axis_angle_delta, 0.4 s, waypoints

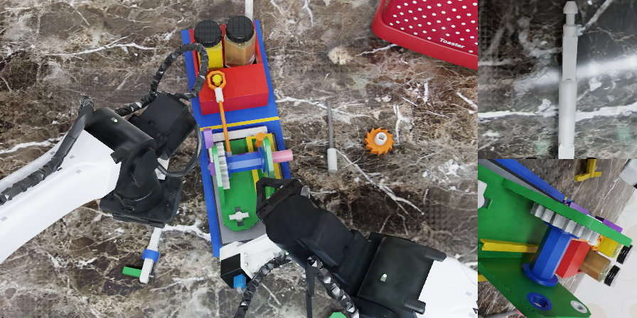R 223 -41 143, 68 39 -62, 40 50 77, 31. L 217 134 57, -7 -2 -100, -20 -98 3, 28. Camera 1 -2 853, 36 1 -93, 0 -100 -1

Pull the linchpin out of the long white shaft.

right position: 0.0 0.0 0.0; gripper: 3.1
left position: -0.3 -0.5 -3.9; rotation: -0.99 -0.13 -0.11 2.7; gripper: 2.8
